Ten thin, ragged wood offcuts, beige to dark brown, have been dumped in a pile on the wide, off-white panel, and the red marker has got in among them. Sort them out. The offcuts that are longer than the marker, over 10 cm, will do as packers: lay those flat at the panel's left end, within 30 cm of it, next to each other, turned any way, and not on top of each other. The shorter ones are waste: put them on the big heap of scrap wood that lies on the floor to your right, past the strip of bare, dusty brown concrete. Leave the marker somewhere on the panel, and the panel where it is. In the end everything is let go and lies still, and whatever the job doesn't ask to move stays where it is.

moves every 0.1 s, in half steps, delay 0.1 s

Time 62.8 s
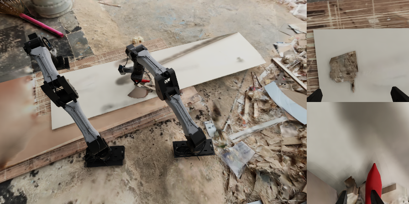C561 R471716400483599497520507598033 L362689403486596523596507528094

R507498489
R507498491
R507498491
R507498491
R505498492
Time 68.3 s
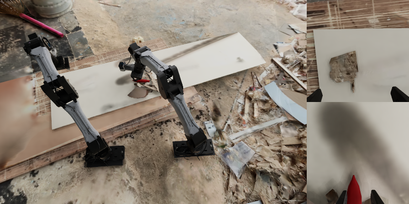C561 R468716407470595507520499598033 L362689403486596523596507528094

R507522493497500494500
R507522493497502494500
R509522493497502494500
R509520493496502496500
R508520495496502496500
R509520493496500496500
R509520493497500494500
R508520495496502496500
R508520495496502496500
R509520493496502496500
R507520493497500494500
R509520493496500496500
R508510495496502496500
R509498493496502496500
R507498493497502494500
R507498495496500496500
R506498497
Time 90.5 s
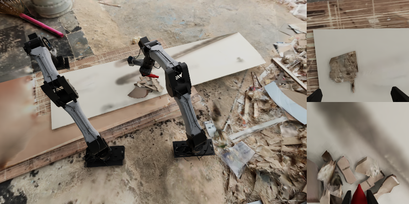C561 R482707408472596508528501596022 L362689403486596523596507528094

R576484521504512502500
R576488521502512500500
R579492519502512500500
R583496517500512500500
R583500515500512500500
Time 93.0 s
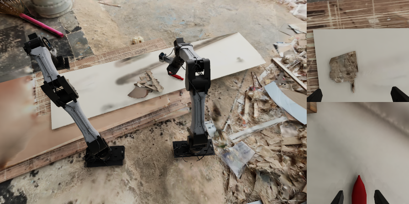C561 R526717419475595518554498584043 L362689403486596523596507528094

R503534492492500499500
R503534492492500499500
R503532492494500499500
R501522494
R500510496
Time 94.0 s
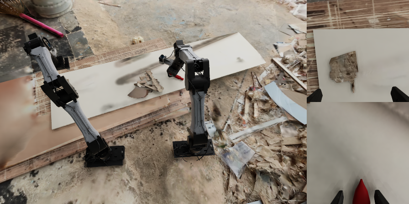C561 R526721418475596515554500584043 L362689403486596523596507528094

R515432487496508500500
R498402476492524501540
R478374472490538501540
R451376468490546499522
R429388466492548497500
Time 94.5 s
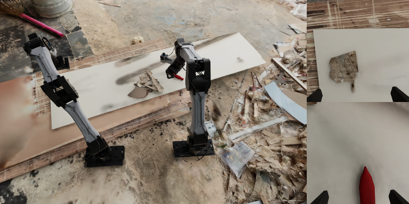C561 R526715415476597511562507578082 L362689403486596523596507528094

R431416466492542495500
R433438466490544495500
R436448470492548495500
R444448479497546494500
R437450480497546494500
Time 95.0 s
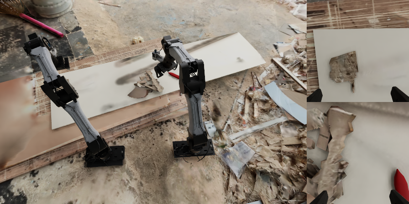C561 R510708408479598506577513562083 L362689403486596523596507528094

R429450482499548494500
R437456484499544494500
R435468480495546493500
R439478481493546491500
R443488483493544491500
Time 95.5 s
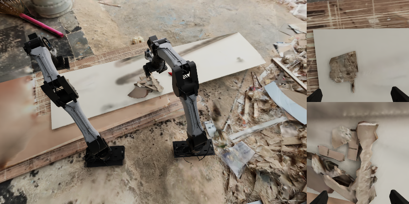C561 R495703404482598507589514543083 L362689403486596523596507528094

R465496485495534492500
R475496486495530492500
R479490490497528492500
R476488494499526492500
R478490494499522492500
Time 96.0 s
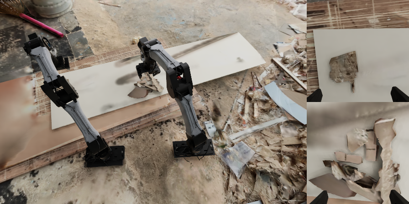C561 R486703401483599504595515528083 L362689403486596523596507528094

R479490492499518492500
R484490495501516492500
R488490497501516492500
R490490495501514492500
R486490497503514492500
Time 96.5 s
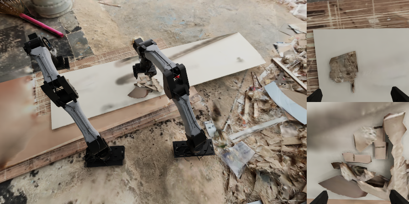C561 R481704399485599503597514518083 L362689403486596523596507528094

R492490497503510492500
R496490500505508492500
R502490502505506492500
R504490504505506492500
R504490504505504492500
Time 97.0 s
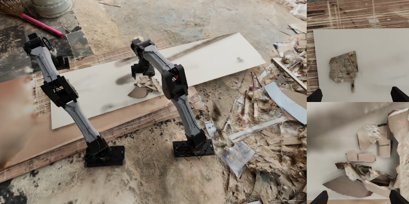C561 R479704398486599503598514514083 L362689403486596523596507528094

R504490504505504492500
R502492502505502494500
R502494500
hold
R502496502
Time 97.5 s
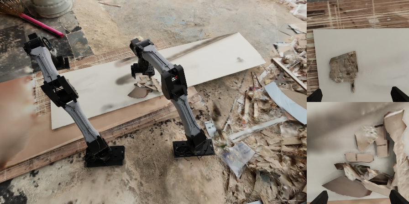C561 R480703399488599504599511513083 L362689403486596523596507528094

hold
hold
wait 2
R500524498496504498500
R500544498492506495500
R500558496490508495500
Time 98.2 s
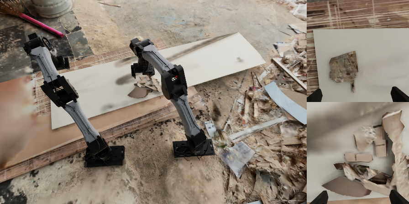C561 R480703399489599505599510512083 L362689403486596523596507528094

R500558496490506495500
R498550496492506495500
R498540498496504498500
R498538498
R496536498
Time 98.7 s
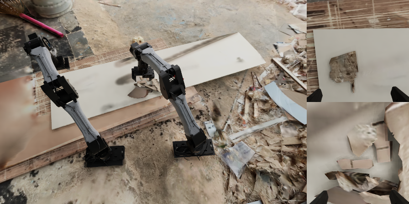C561 R480711398492600500599508508083 L362689403486596523596507528094

R496532498498502498500
R496530498
R498532496
R498534496
R501532494
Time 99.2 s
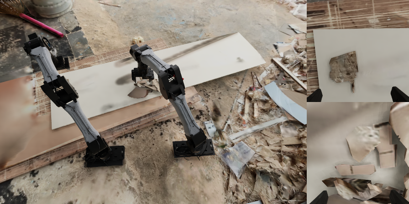C561 R480714399492600500599508507083 L362689403486596523596507528094

R500526496
R501522494
R500518496
R501516494
R501516494
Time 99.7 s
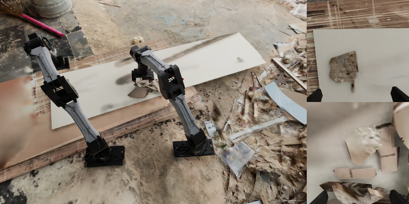C561 R480716399492600500599508507083 L362689403486596523596507528094

R501514494
R500510496
R500506498
hold
hold
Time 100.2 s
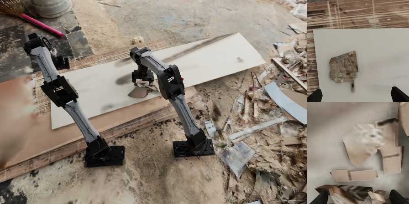C561 R480718398493600499599507507083 L362689403486596523596507528094

hold
R500500500500500500495
R500500500500500500495
R500500500500500500490
R500498500500500500490
R500500500500500500490
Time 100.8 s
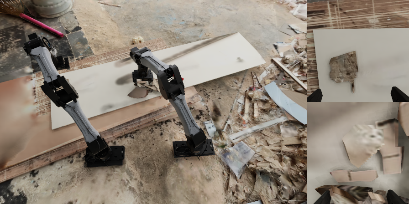C561 R480718398493600499600507507074 L362689403486596523596507528094

R500500500500500500490
R500498502500500500490
R500498500500500500490
R500498500500500502490
R498498500500500502490
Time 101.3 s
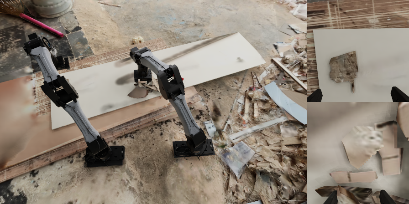C561 R480718398494600500600506507057 L362689403486596523596507528094

R498498500498500502490
R498498500498500502490
R498498500500500502490
R500498500500500502490
R500498500500500502490
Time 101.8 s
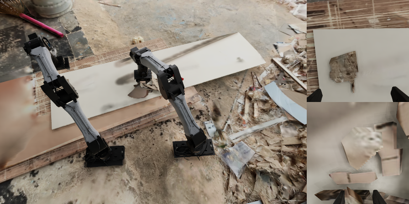C561 R480718399494600500600506507036 L362689403486596523596507528094

R500498500500500502490
R500498500500500502490
R500498498500500500490
R500498498500500500490
R500498498500500500490
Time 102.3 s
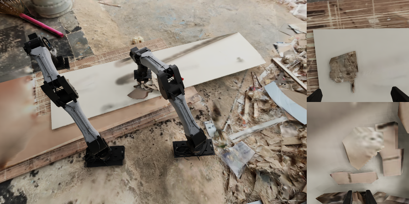C561 R480718398493600500600507507020 L362689403486596523596507528094

R502498500500500500492
R500498500500500500494
R500498500500500500495
R500498498500500500495
hold
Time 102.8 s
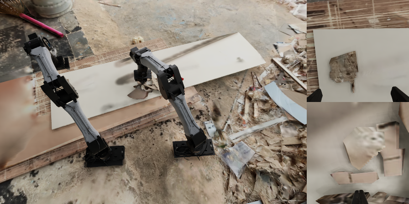C561 R479718398493600500599507507001 L362689403486596523596507528094

hold
R502496500
R502496500
R504472500502500500505
R504446500506500503500
R506408501510500505500
R506368503513500507500
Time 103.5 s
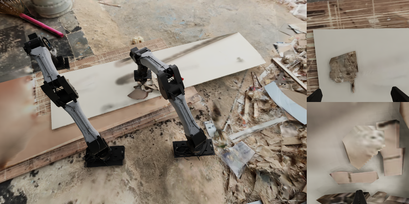C561 R479718398493600499599507507000 L362689403486596523596507528094

R501378506515500509500
R499408510513500509500
R502448504508500505500
R502474504
R501478506
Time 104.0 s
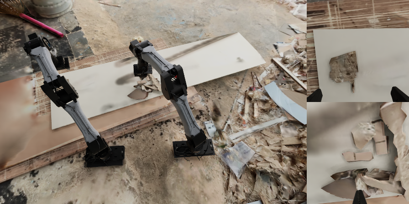C561 R480704397491600503599509508000 L362689403486596523596507528094

R499478510506500503500
R497480510506500503500
R499482508506500503500
R500490504
R502494502
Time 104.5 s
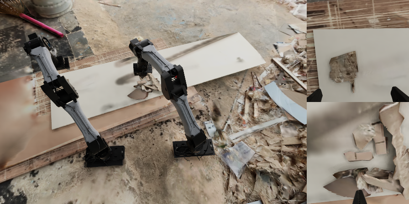C561 R480702398490599505599510508000 L362689403486596523596507528094

R502494502
R500494500
R500496500
hold
hold
R500508496
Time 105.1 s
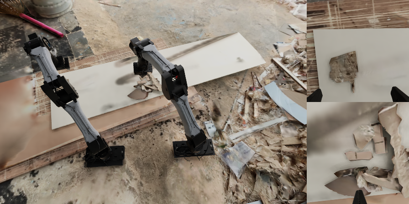C561 R480701398489599506599510508000 L362689403486596523596507528094

R500508498
R500506500
R500506500
R500504500
R498504500498500500540
R500504500498500500540
R500504500500500500540
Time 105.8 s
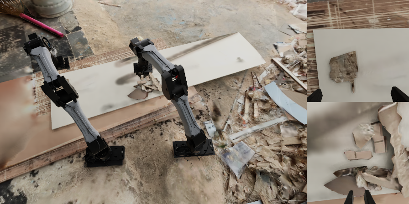C561 R480701398490599505599510508028 L362689403486596523596507528094

R500504502500500500537
R500504500500500500528
R500504500500500500510
hold
hold
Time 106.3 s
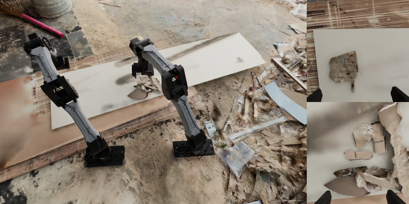C561 R480701398490599505599510508075 L362689403486596523596507528094

hold
R493526513505506494500
R486550527509512489500
R486550525509512489500
R488568523507516487500
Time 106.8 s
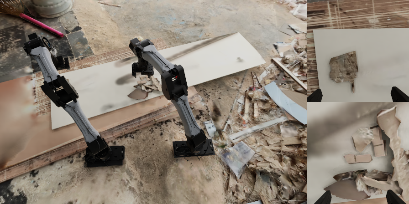C561 R480703400491599508599509506075 L362689403486596523596507528094

R488568519505516484500
R492566519505516484500
R497562514503514486500
R497552514503510490500
R497538514503508492500
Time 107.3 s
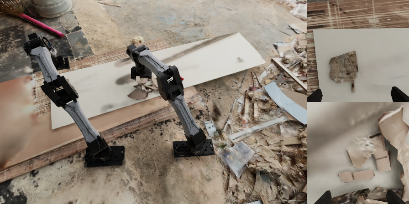C561 R479713402498599510600502500075 L362689403486596523596507528094

R497538510501506494500
R497542506499504492500
R498534504499504494500
R495532506501504494500
R495530506
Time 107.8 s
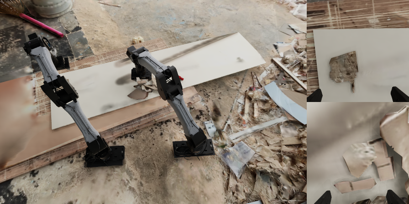C561 R479717403500600510600500499075 L362689403486596523596507528094

R495532508
R495532506
R498532500499504494500
R500532498497504494500
R500528498497502494500
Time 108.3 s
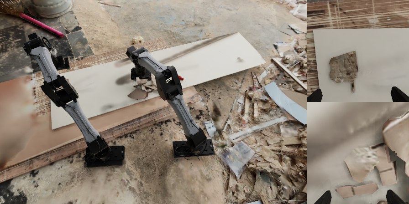C561 R478718404499599511600501498075 L362689403486596523596507528094

R500524498499502494500
R500522498499502494500
R498516498
R498510500
hold
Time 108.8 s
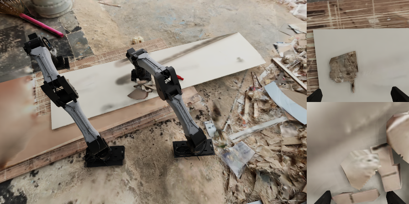C561 R478721404502599510600498498075 L362689403486596523596507528094

hold
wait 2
R500502500500500500495
R500502500500500500495
R500502500500500500490
R502502500500500500490
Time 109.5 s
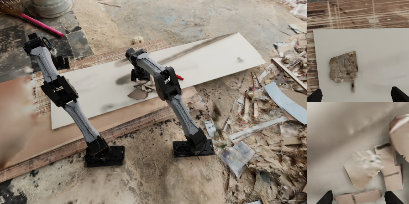C561 R478721404502599511600498498069 L362689403486596523596507528094

R502502500498500500490
R504502498498500500490
R504502498498500500490
R504502496498500498490
R504502496498500498490
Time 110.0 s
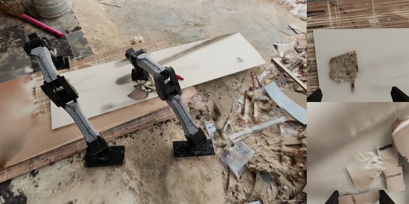C561 R477721405501599511600499498054 L362689403486596523596507528094

R504502496498500498495
R506502497498500498495
R505476494502500500495
R503452492504500502505
R503412490510500505500
R503374488513500509500
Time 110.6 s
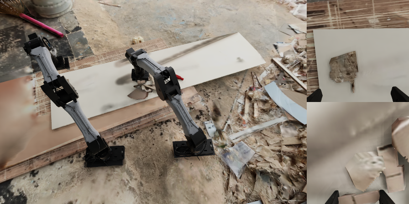C561 R477721405501599511600499498054 L362689403486596523596507528094

R499376494515500511500
R494392501515500511500
R492426503513500509500
R492452503509500507500
R492456505509500507500
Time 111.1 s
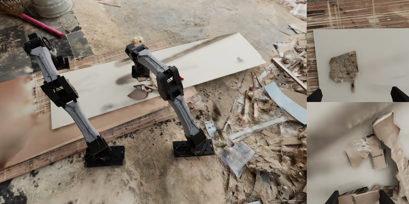C561 R479711403501599513600499497054 L362689403486596523596507528094

R490456505509500509500
R490456505509500509500
R492460503507500507500
R492476501504500504500
R496494500
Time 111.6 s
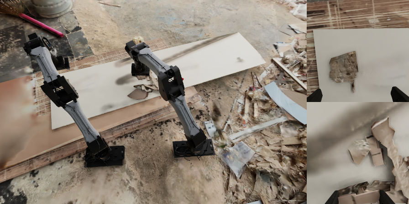C561 R478705403499599517600502497054 L362689403486596523596507528094

R496506500
R498508502
R498508502
R498508502
R498512500
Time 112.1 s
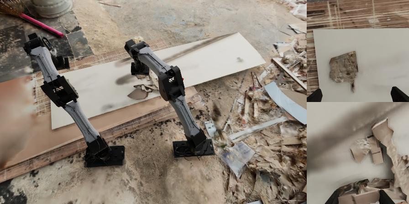C561 R478704403498598517600502497054 L362689403486596523596507528094

R500516498
R500518498
R500516498
R500516498
R500510498
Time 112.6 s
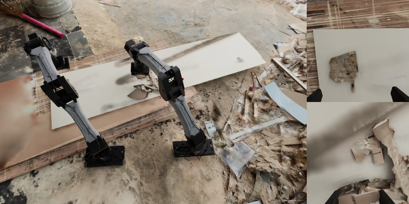C561 R478704403498599517600502497054 L362689403486596523596507528094

hold
hold
hold
R531500493 L520502500500498500495
R559500487 L540504500500498498495
R582492481 L558496499504498498490
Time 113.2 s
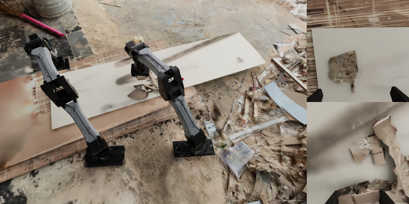C561 R479708401500599513600500497054 L363691402488597521596506528091

R562460503511500507500 L545472512512498505490
R557442515519500512500 L551458517515496507490
R557448511517496510500 L559462515514494505490
R573462494511496507500 L578478507508494503493
R558468497510494505500 L562482507508494501500
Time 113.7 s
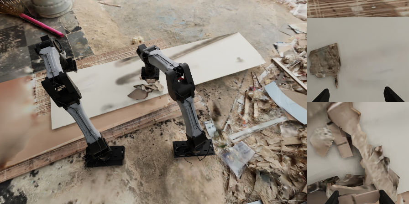C561 R494709397501599511600500494054 L376693401489597520596505527074

R562470499512496505500 L562482507508494501500
R564468498512494505500 L564480506510492501500
R577470491510494505500 L576482501508492501500
R562466497512496505500 L560478503510492503500
R562468499512496505500 L566476508510494503500
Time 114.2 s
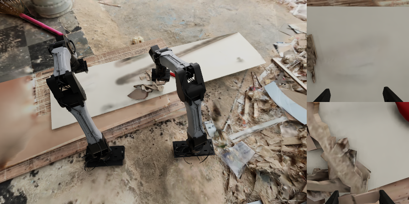C561 R507709394501600510600500493054 L389694401491598519596503528073

R565472494512494503500 L566480506510492501500
R577474487510494503500 L576486501508492501500
R563474492510494503500 L560484499508492501500
R565472496510494503500 L564484502508492501500
R567474494510492501500 L564484502508490501500
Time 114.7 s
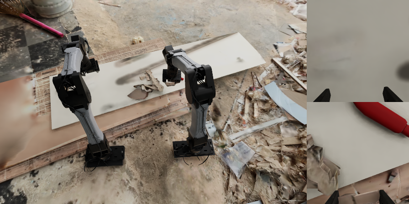C561 R523707391501599511600500491054 L407694402492597521596502528073

R578478485508492501500 L576486499506490501500
R563476488508494501500 L562484499506492501500
R565476490510494501500 L564484500506492499500
R567478488510492503500 L564486498508490499500
R578480483508492503500 L575488495506490499500
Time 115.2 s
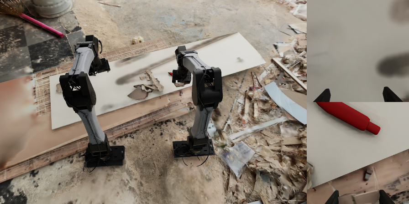C561 R537707389501599511600500491054 L421695402493597521595501530073

R563478488508494501500 L559486495506492501500
R561478487508492501500 L564486500506492501500
R564482484508492501500 L564488498506492501500
R576482481508492501500 L575490495506490499500
R566482486508494499500 L561490495506492499500
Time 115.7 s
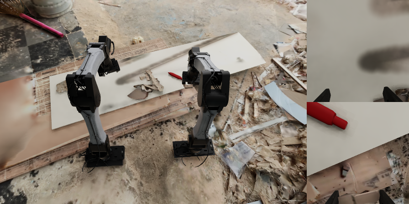C561 R551707385500600510599501490054 L435695401493597522595500531073

R561480487508492499500 L563490495504492498500
R564482484508490501500 L563490495504490500500
R576482481508492501500 L575492497504490500500
R564482482506494499500 L560492499504492500500
R560482483506492499500 L562494501504492500500
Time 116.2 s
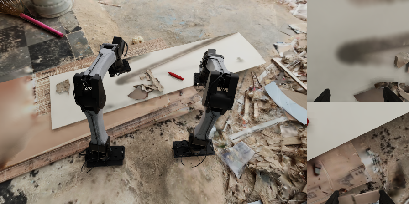C561 R566706382500599510599502488054 L451695400495597523595498532073

R560480481506490499500 L562502501502490500500
R574480478506492499500 L572508500500490500500
R564480484506494499500 L558510499498492500500
R561480487506492499500 L562510497498492500500
R565480490506490501500 L562508497498490502500
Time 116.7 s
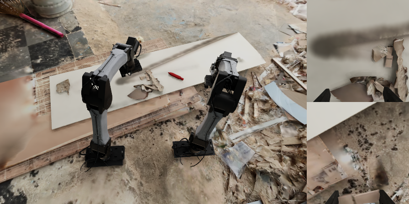C561 R580706378501599511599501487054 L466695401497597525594494533073

R577482489506490501500 L574508499498490502500
R563490488502492500500 L559508495498492502500
R560496485500492500500 L559510493498492502500
R560496483500490502500 L559510493498490502500
R574494482500492502500 L573510496498490502500
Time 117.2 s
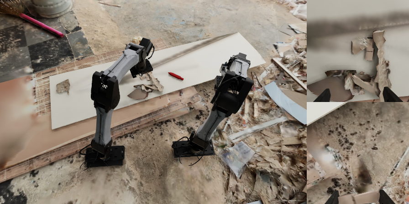C561 R594705376501599512599500487054 L481696400498597525594493534073

R562494483502494502500 L555510495498492504500
R560494483502492502500 L559512491498494504500
R560494481500492502500 L559512489496492504500
R572492484502492502500 L571512494498492504500
R560494483500494502500 L553514493496492504500
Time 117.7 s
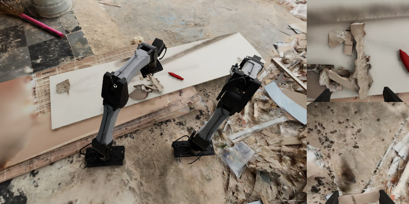C561 R608705373501599512599500487054 L496696401500596527593490536073

R558496481500494502500 L523514486495494506500
R560496481500492502500 L493512487493492507500
R572496480500492502500 L484508495495494508500
R556496481500494502500 L484506497497494508500
R556498479500494504500 L486506501497496506500
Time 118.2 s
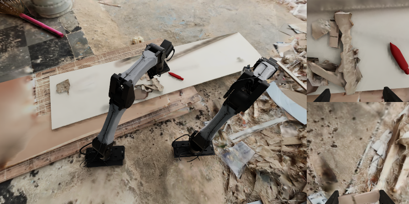C561 R622705370502599512599499486054 L503697399501597526593490537073

R556500479500494504500 L486508501497496506500
R572502480500494504500 L490508501499496506500
R552502479500494504500 L492506501
R550514476500494504500 L494502501
R548522478499494506500
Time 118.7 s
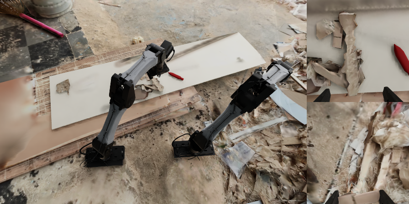C561 R638706366503599511599499485054 L502698399497597525592493538073

R564530482500494504500
R546526484500494504500
R534540481500496504500
R527550484500494504500
R537564489
